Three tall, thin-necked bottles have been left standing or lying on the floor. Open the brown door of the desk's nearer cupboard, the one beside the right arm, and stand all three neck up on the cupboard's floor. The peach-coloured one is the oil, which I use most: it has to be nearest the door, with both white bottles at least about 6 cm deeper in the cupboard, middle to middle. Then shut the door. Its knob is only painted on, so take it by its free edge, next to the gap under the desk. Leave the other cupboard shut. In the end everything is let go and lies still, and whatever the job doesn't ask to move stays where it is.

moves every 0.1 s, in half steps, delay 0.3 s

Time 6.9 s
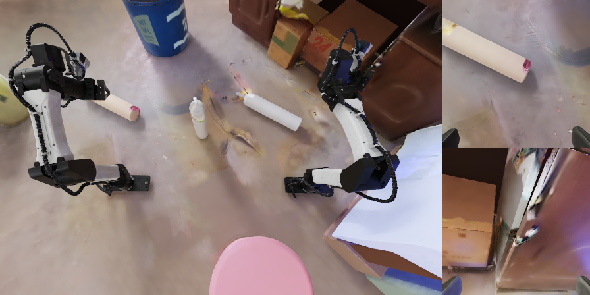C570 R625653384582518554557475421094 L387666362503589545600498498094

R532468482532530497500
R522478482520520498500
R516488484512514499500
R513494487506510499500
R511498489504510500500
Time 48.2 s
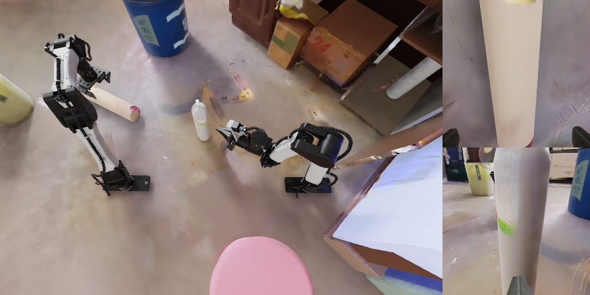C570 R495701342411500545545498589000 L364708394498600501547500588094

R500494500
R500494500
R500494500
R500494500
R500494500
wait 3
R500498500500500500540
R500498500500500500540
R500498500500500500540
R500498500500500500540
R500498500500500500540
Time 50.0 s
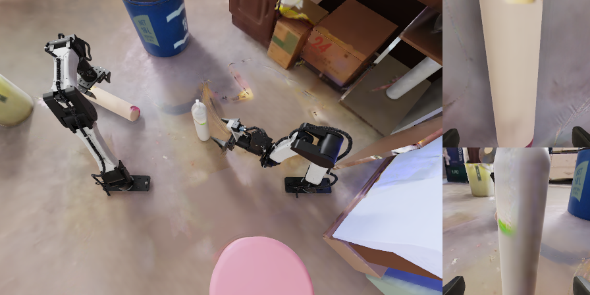C570 R495701342411499545545498589091 L364708394498600501547500588094

hold
R487478509505500511500
R472458519508502521500
R453446533511504529500
R440450543509504529500
R437486545502504514500
R436518543494504497500
R440524543491504493500
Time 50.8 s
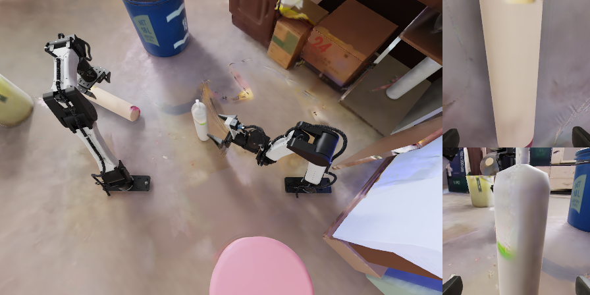C570 R490696345411490545545498589093 L364708394498600501547500588094

R440530543491504489500
R450534538491504489500
R459534533491504489500
R475538525491504489500
R484540520491504489500
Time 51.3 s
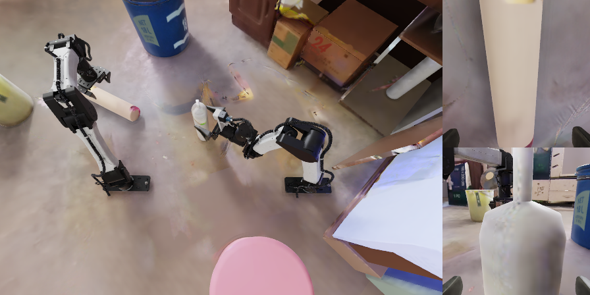C570 R478690351412483545545499589093 L364708394498600501547500588094

R493530511495502492500
R498518504500502496500
R498516504500502498460
R498516504500502496460
R498516504498502498460
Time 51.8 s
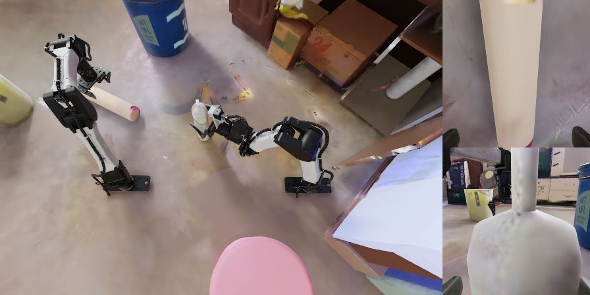C570 R475690353412483545545499589093 L364708394498600501547500588094

R498518504498500496460
R498518504498500496460
R498518502500500496460
R498516504
R498492504500500500490
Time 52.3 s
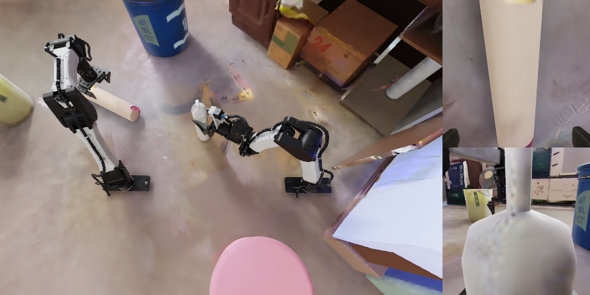C570 R475690353412483545546499589058 L364708394498600501547500588094

R500468502502500504490
R502428502503500506490
R504386502505500510490
R504364502505500510490
R508342499507500513490
R510334497510500521490
R511326495515500531490
R511326495518500536490
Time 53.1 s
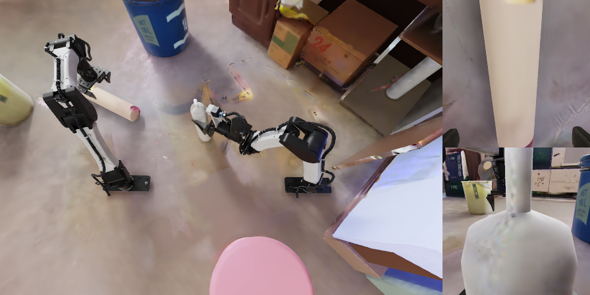C570 R474690353411492546546499589058 L364708394498600501547500588094

R512326497520500540490
R514324496523500542490
R516322496523500544490
R515322494523500546490
R515322494523500546490
